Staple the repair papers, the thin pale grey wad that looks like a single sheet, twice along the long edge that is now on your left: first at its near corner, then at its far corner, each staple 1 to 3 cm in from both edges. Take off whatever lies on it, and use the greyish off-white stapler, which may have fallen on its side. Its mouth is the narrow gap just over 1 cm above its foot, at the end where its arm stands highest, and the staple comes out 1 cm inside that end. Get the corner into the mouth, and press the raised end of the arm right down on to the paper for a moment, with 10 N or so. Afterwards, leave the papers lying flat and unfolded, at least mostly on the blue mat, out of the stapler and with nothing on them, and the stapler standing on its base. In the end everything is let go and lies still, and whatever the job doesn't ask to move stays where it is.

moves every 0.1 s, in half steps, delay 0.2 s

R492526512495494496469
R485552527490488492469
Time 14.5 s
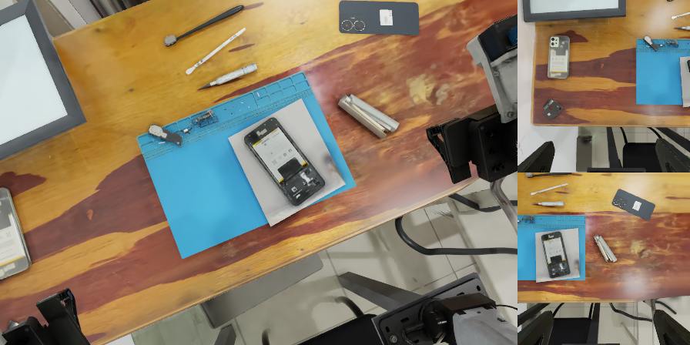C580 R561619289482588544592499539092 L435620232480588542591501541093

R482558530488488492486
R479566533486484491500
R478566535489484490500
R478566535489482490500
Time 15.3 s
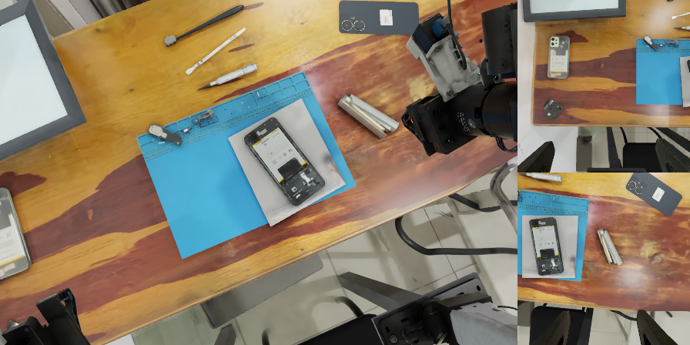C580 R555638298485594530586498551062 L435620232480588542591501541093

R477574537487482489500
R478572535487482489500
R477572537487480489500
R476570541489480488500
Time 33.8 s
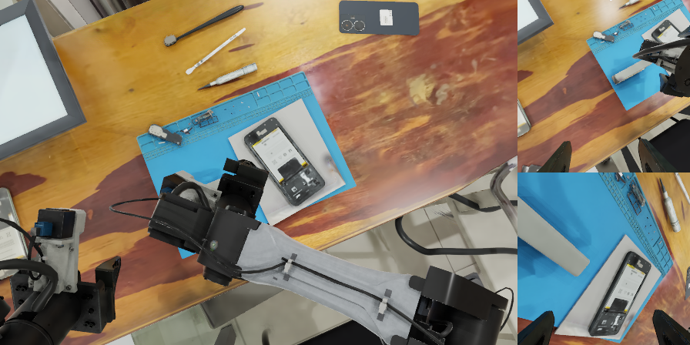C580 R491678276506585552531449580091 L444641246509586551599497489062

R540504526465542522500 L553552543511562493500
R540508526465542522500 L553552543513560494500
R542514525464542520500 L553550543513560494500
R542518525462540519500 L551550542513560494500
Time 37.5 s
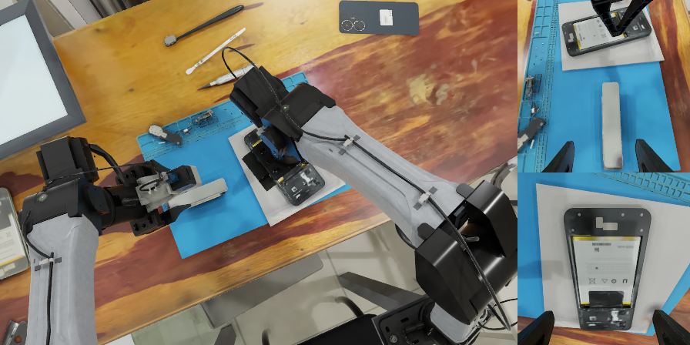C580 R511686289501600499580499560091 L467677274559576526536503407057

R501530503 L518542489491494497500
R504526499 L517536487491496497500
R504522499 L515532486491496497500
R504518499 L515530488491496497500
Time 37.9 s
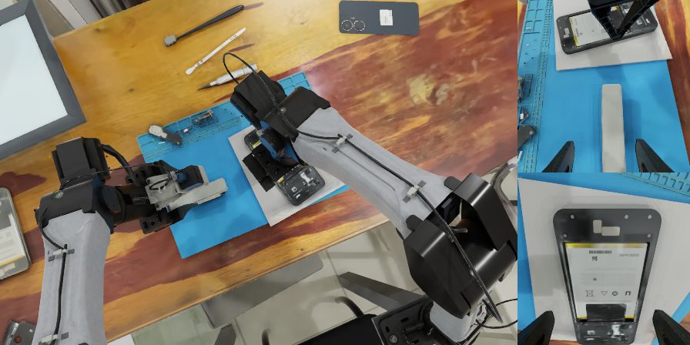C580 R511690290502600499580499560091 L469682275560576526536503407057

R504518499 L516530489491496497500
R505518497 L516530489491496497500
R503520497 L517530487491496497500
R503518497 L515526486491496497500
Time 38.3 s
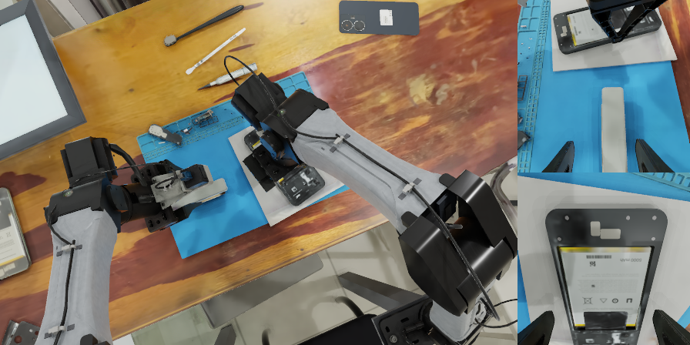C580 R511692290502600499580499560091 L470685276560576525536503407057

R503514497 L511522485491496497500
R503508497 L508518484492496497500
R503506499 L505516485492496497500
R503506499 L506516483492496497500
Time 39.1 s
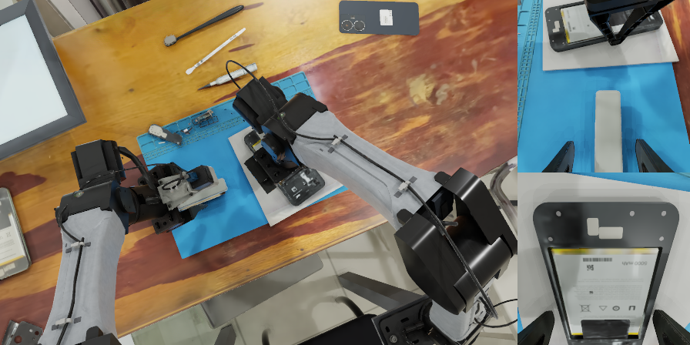C580 R512695289502600499580499560091 L472688274560576524538499407057

hold
hold
hold
hold
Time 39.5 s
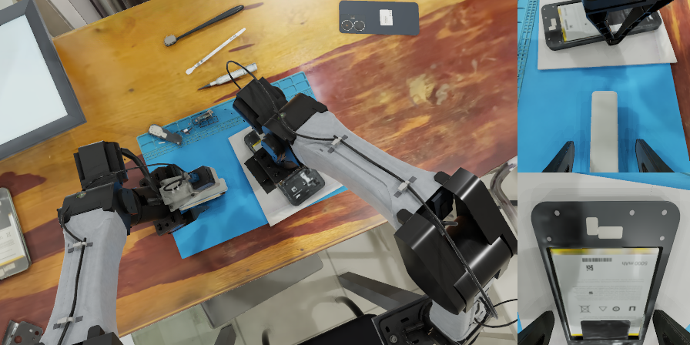C580 R512695289502600499580499560091 L473688274561576523538498408057

hold
R500498500499500502477 L498498499502502501460
R500498500499500502477 L498498499502502501460
R500498500500500500489 L498498499502500501465
R500498500500500500493 L498498499502500501476
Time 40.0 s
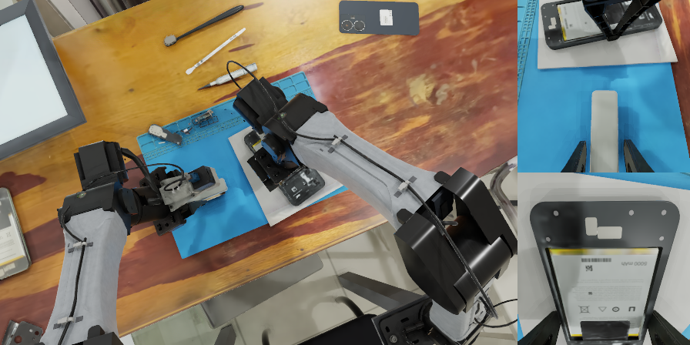C580 R512695289502600499580499560078 L473689274560576523538498408030

R499498502500500500493 L498498499502500501477
R499498502500500500493 L498498499500500500477
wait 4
R501472503 L491478495
R501444503 L484456491
R527440515501504503490 L463456484504496501490
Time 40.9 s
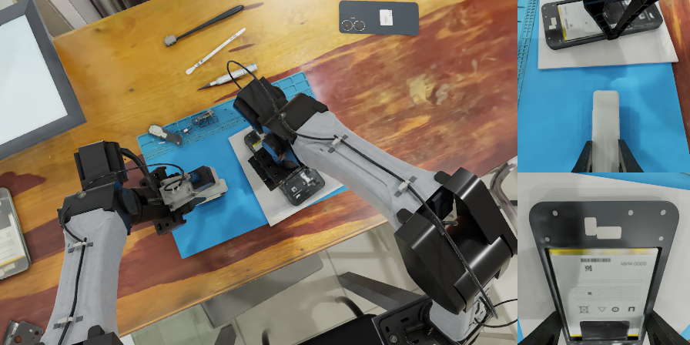C580 R512695289502600499580499560077 L472689274560576523538498408024

R542442533508506507490 L437458488511492504490
R547444537511506510490 L430464490513490504490
R558450528510502509490 L456472492512496502490
R565464519506500506490 L484478499510500501490
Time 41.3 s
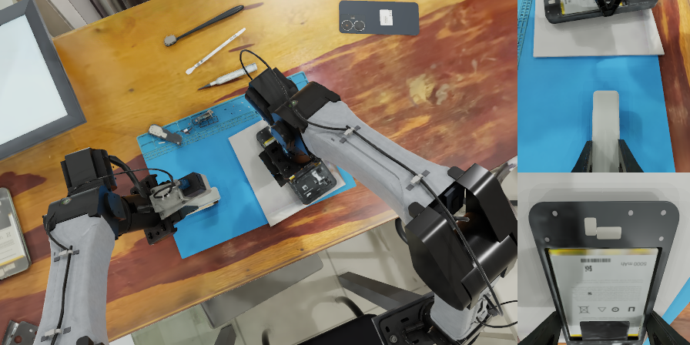C580 R519692291505600495583499555077 L468686269560577522540495409024

R574474518505500504490 L497476503508502501490
R552476515507498504490 L496476505508500501490
R549474518509498505490 L496474507508500501490
R554474522511498506490 L496474507506500500490
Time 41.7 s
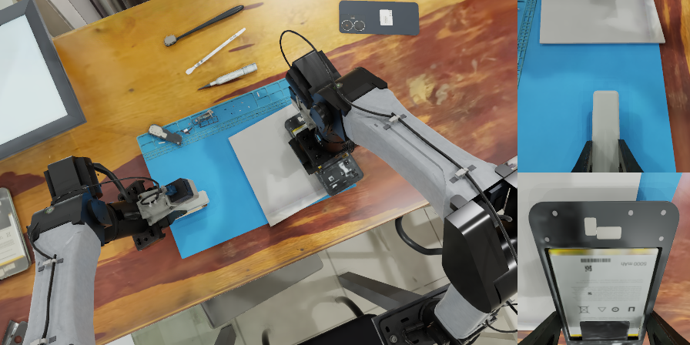C580 R530690294504600495586499551077 L464686268559577523541496409024

R572474526509502505490 L496478507507498498490
R554474522509500505490 L495484509507498498490
R552476521509498505490 L495488509
R552478521509496505490 L500492506
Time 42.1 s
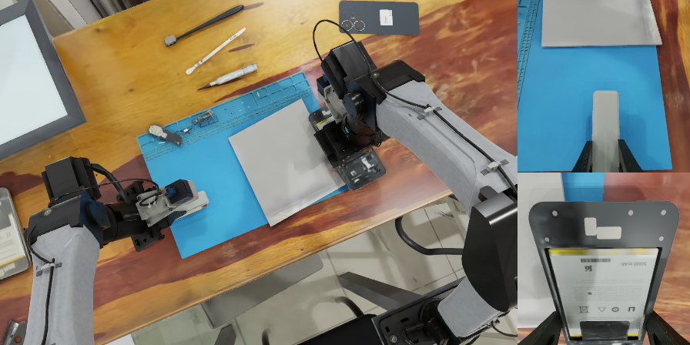C580 R542690297503600494589500546077 L464685268559577524541497409024

R560478522509498503490 L503494505
R550476521509498503490 L501496504
R529488514511496504490 L501496504
R513500511511494504490 L499498504
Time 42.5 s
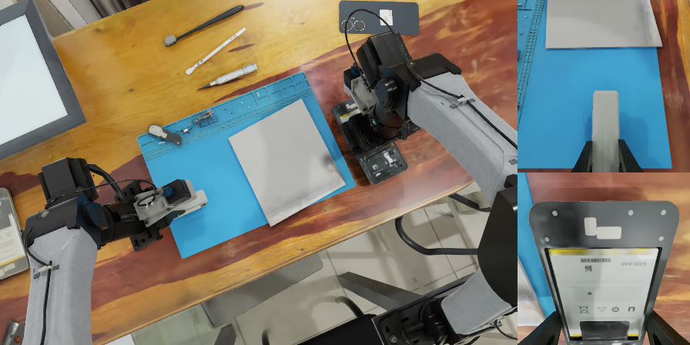C580 R553691300503600493590500543077 L464684268559577525541498409024

R506504506508494503490 L499498504
R504504506506494502490
R503504505506494502490
R501504503504496501490
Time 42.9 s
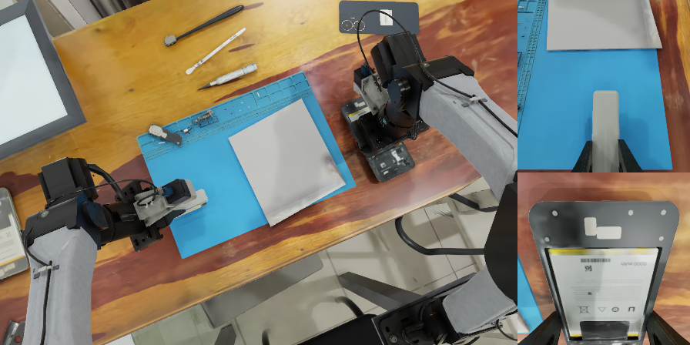C580 R556693301502600496591500543077 L464683268560576526541498409024

R500506500
R497510501
R498514499
R499518496
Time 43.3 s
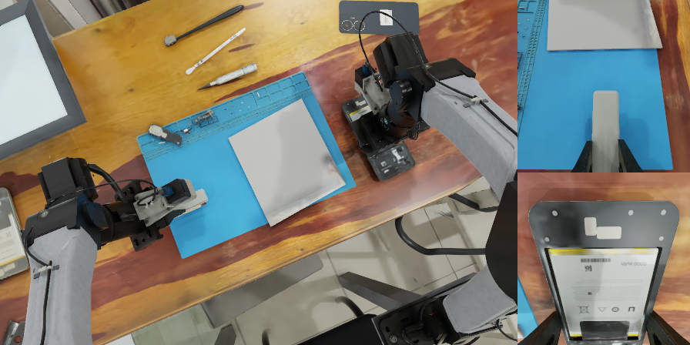C580 R557694302501600497590500543077 L464683268560576526541498409024

R499512497
R499508497
R498502499
hold
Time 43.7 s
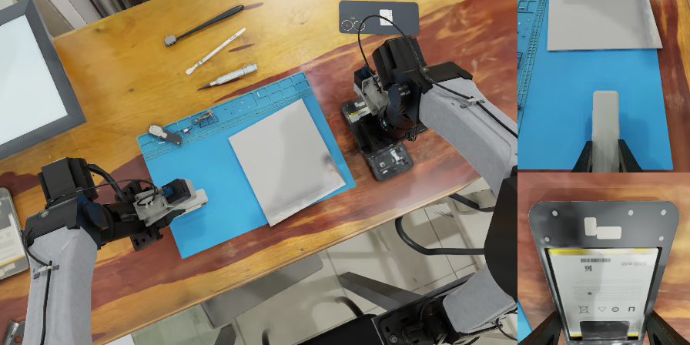C580 R557696302501600497590500543076 L464683268560576526541498409024

hold
hold
hold
hold
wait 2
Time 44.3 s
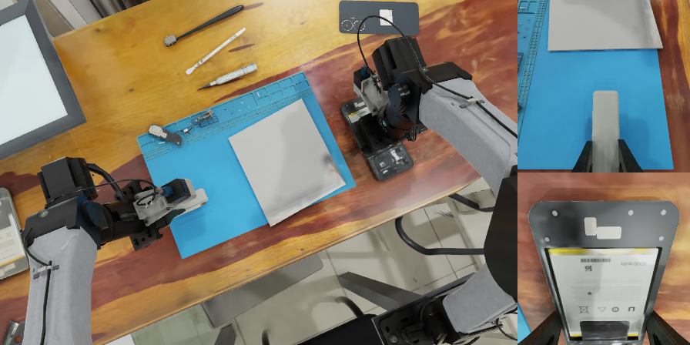C580 R557696302501600498590500543076 L464683268560576526541499409024

hold
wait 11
R499500497500498500514
R499500497500500500514
R500498500502500501510
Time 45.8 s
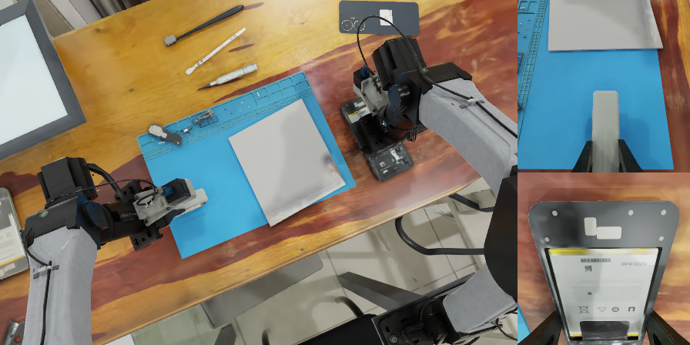C580 R557696302501600498590500544078 L464683268560576526541499409024

R499496504
R499496504
R499496504
R497464503
R493434502
R465430497508500503500
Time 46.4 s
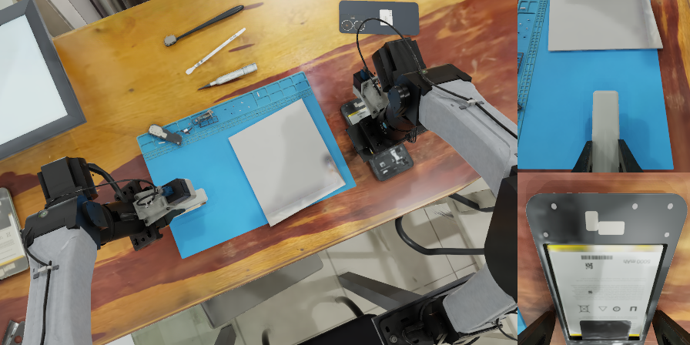C580 R557697301502600497590500545089 L464683268560576526541499409024

R434436508517502506500
R418450500517502506500
R416466491513506506500
R418474488513508506500
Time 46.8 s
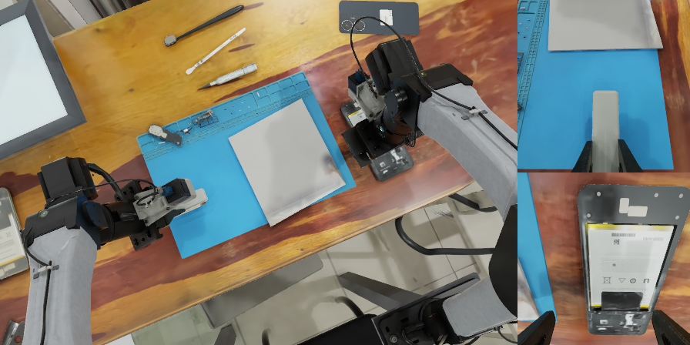C580 R552690297502600497588500547089 L464683268560576526541499409024

R416480485513510506500
R416484481511510506460
R418488475509512505460
R420490476509512505465
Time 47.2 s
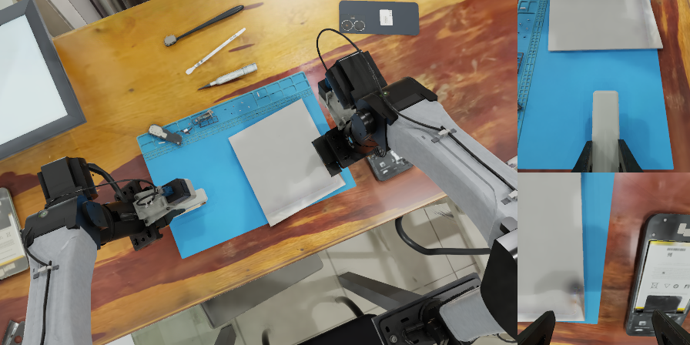C580 R538687294499600503587499548079 L464683268560576526541499409024

R421490478511512506483
R421490478511512504492
R420488480511512504500
R420488482511512504500
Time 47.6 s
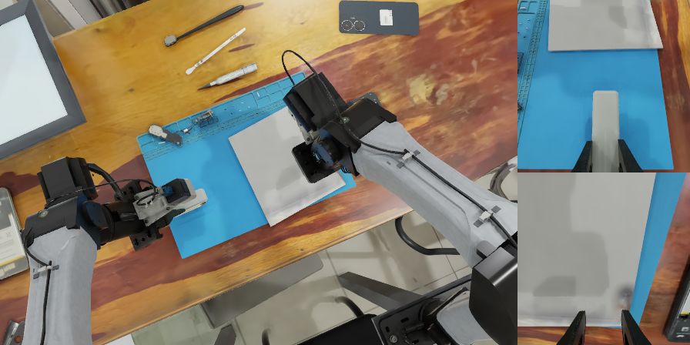C580 R524687288496600506588501548034 L464683268560576526541499409024

R419488490513512504500
R420488499514512502500
R439494505510512501500
R449498507510512501500
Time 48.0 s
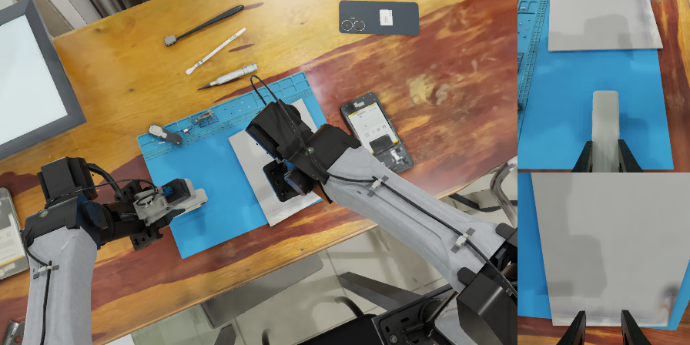C580 R512686282493599509588502548034 L464683268560576526541499409024

R455498508511510499500
R453496510511508499500
R456496511510508501500
R467496512508508501500
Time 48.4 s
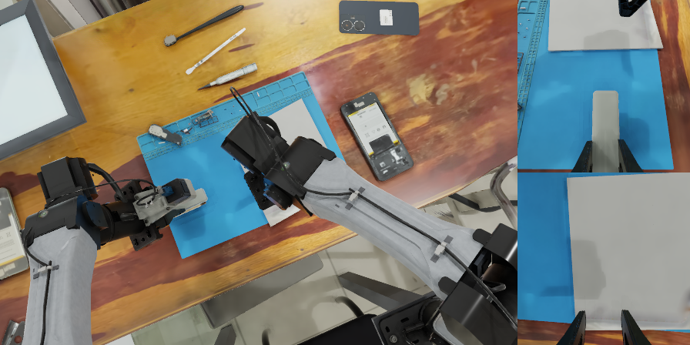C580 R505685279492599512588501547034 L464683268560576526541499409024

R470496513508506501500
R468496515508506501500
R468496513509506499500
R468498513509506499500
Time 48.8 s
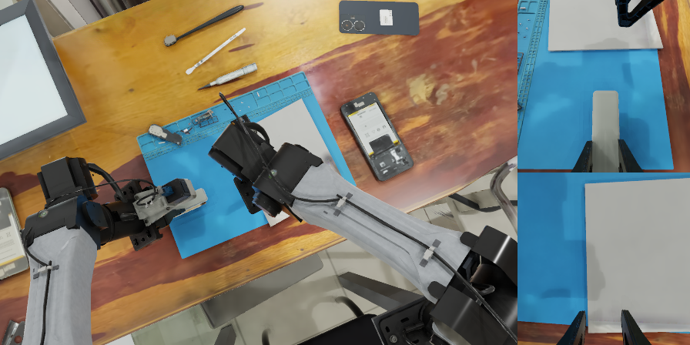C580 R502685278492599513589501546034 L464683268560576526541499409024

R473498512509506499500
R480498515507506498500
R484496518506504500500
R486496518506504500500
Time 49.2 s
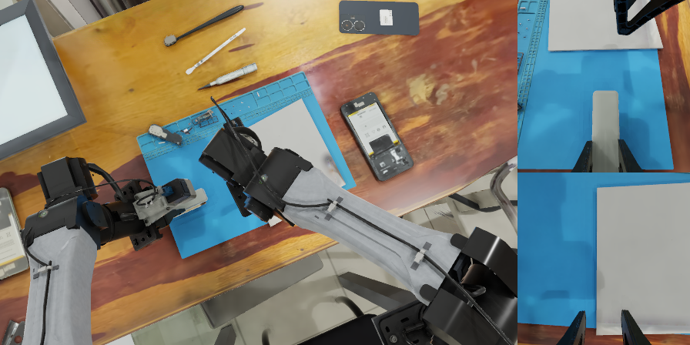C580 R498685277492599514589501546034 L464683268560576526541499409024

R486498516506504500500
R486498516506504500500
R488498517506504500500
R489498515504504499500
R493498508
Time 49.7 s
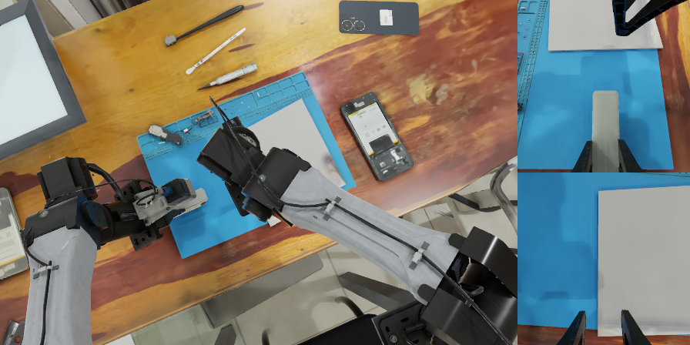C580 R498685278492598515589501545034 L464683268560576526541499409024

R496500505
hold
hold
hold
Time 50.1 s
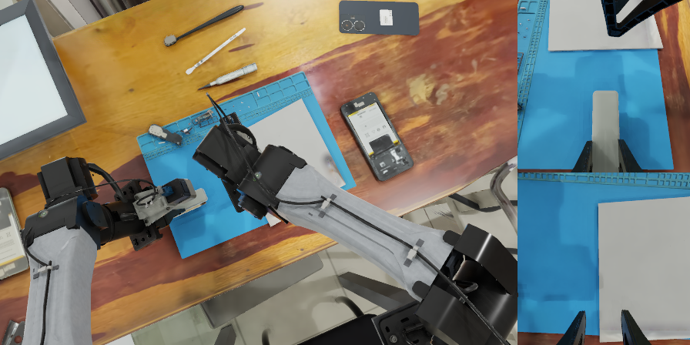C580 R496685280492598517590500544034 L464683268560576526541499409024

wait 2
R500518500
R499532502
R499532502
R508536496
R510538495
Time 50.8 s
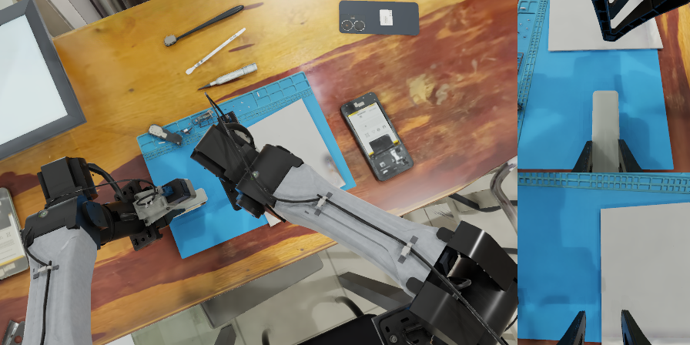C580 R495687281491598518590500544034 L464683268560576526541499409024

R515540494
R520542490496500492500
R520540490496500492500
R520538490496500494500
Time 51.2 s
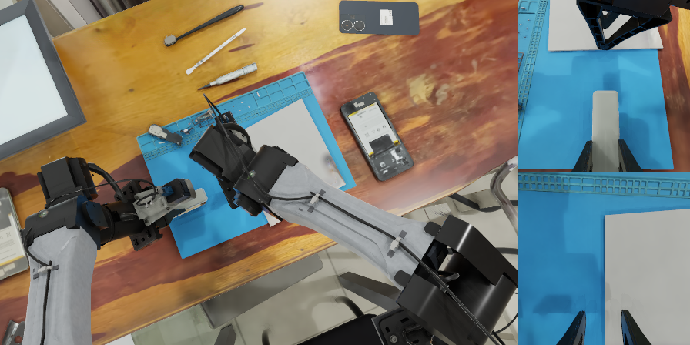C580 R494690282490598519590501544034 L464683268560576526541499409024

R521538488496500494500
R523538487496500494500
R521532488496500494500
R521526488496500494500
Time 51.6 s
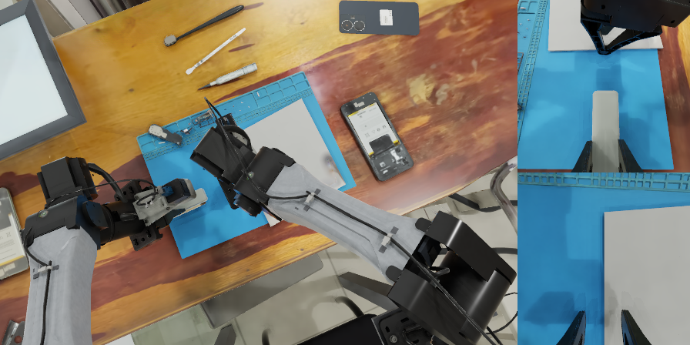C580 R494693282490598519590501543034 L464683268560576526541499409024

R520522490497500495500
R520520490497500495500
R520520490496500494500
R518518489496500494500
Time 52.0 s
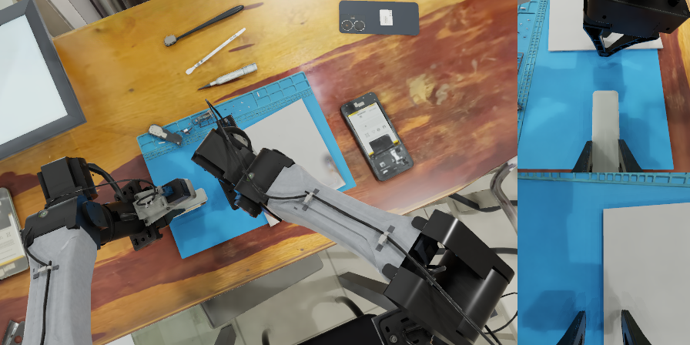C580 R494694282490598519590501543034 L464683268560576526541499409024

R515514492
R510510495
R507506498
R508506496
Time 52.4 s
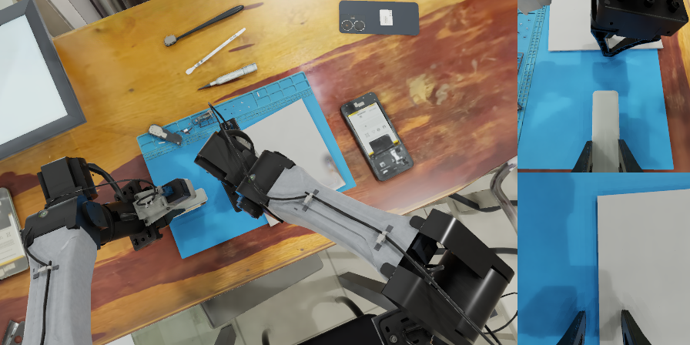C580 R496695281492598518590500543034 L464683268560576526541499409024

R506506496
R506506496498500499466
R506506496498500499466
R501506492496500501489
R501504492496500501492
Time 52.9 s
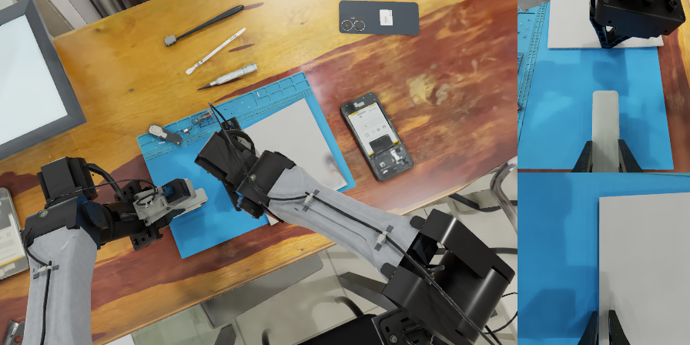C580 R496695281493598520590498543011 L464683268560576526541499409024

R501504492496500501492
R503506492496500501492
R503504492
R501504492
R501504492
R501504492
R501506492
R501504492
R503506492
R503504492
R503478492
R504450493
R501442498492500516492
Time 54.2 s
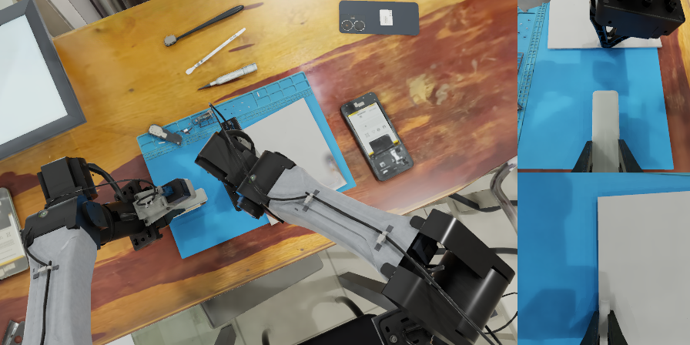C580 R496695281493598520590498543009 L464683268560576526541499409024

R486436510490502537492
R484436518489504551492
R487442515486504556492
R489452507482502555492
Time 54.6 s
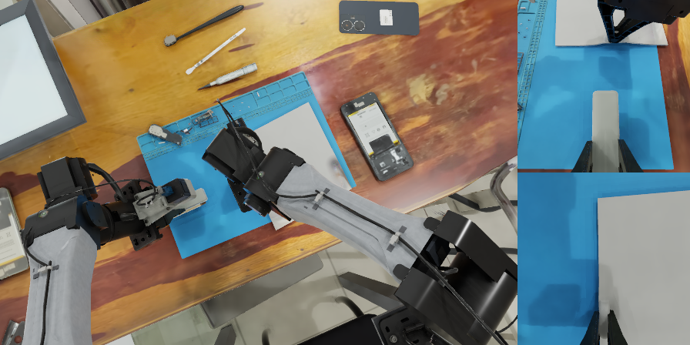C580 R498694279491599514591502542009 L464683268560576526541499409024

R487458502481498557492
R485456501481498559492 L513504506
R485454499481498559492 L524508510
R485452499482498555492 L532512511
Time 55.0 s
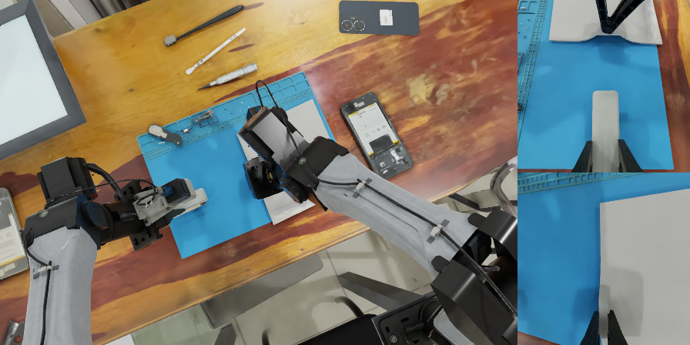C580 R499692282468594508589527535009 L464683268560576526541499409024

R484452499485498552492 L540514505494502498490
R484452499489498547492 L542516499492502497490
R484452499493496535492 L532516494492502497490
R485456501493496527492 L528518492492500497490
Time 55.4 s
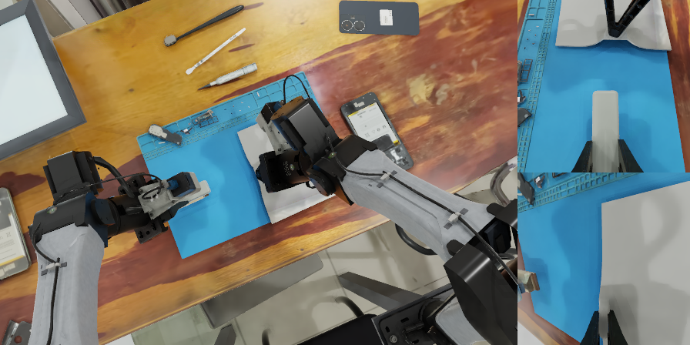C580 R499692283444583500579553529009 L466683272558576529542502409024

R487462508498498525492 L528520490492500497490
R490470511498500525492 L533522490491502497490
R495478509497500522492 L535522488491502497490
R495482509496500520492 L533522490492502497490
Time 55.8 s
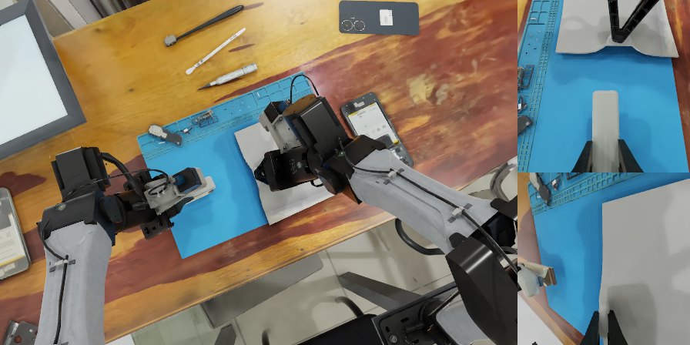C580 R498691283436577497573562527009 L468683274558576529543503410024

R494482506498500514492 L527522488492502497490
R494484504497500509492 L523522482491502497490
R494484504497498508492 L518520483491502497490
R494484506497498508492 L518520483492502497490
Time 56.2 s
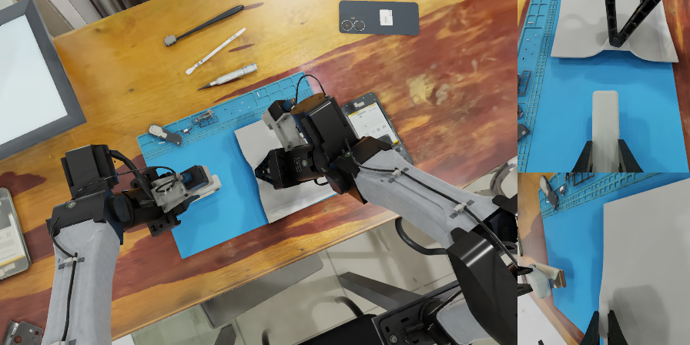C580 R499690283431573497570567526009 L470684274558576529543502410024

R494484506499498508492 L518520483492502497490
R494484506499500508492 L518520483492504497490
R494484506500500506492 L515514488494504498490
R494486506 L509510492
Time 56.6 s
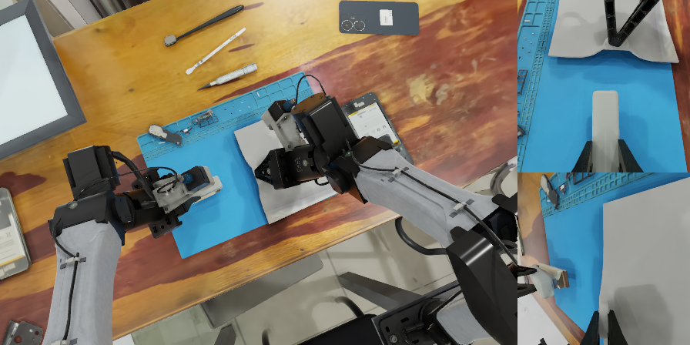C580 R499690283431572496569568526009 L471685274558576528543501410024

R494488506 L504510493
R496488507 L504508495
R496490507 L501506496
R496490507 L501506496
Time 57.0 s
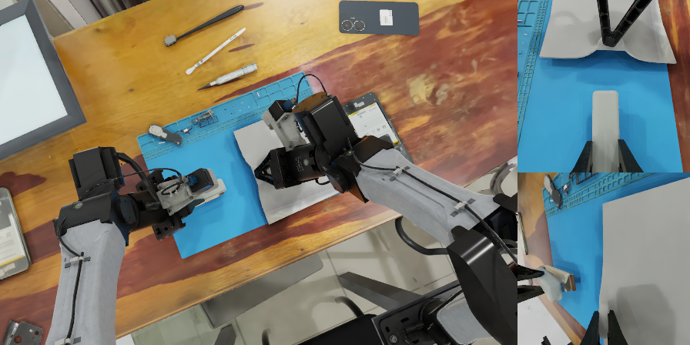C580 R498690283430571495568569525009 L472685273559576527542500409024

R495490509 L501506498
R496490507 L501506498
R496492507 L501506498
R499494504 L501506498
R499496504 L501504498
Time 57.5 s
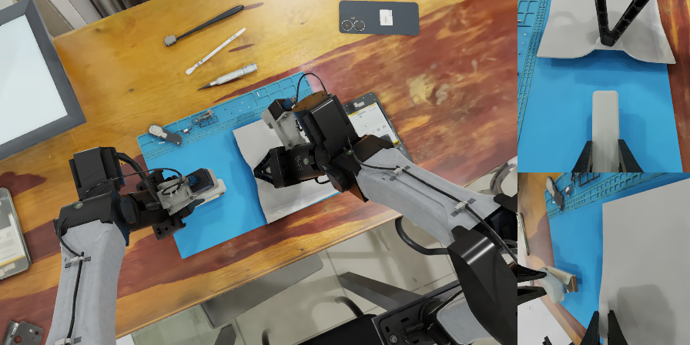C580 R498689283429570495567570525009 L472685273559576527542500409024

R499496504 L501504498
R499496502
hold
hold
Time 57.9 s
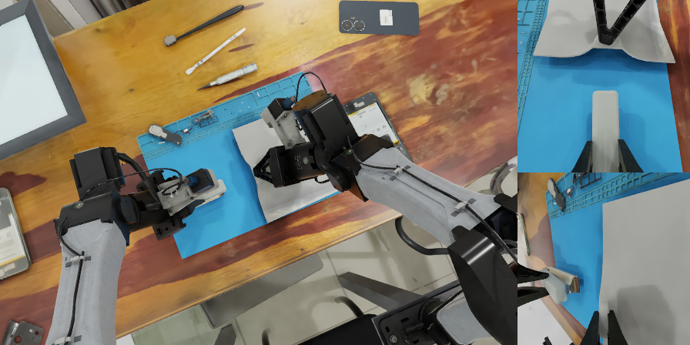C580 R498689284429570495567570525009 L472686273559576527542500409024

hold
R500496500 L518502485
R500492500 L534504467
R499492502 L548498457
R499492502 L547484461
R500494500 L538486466
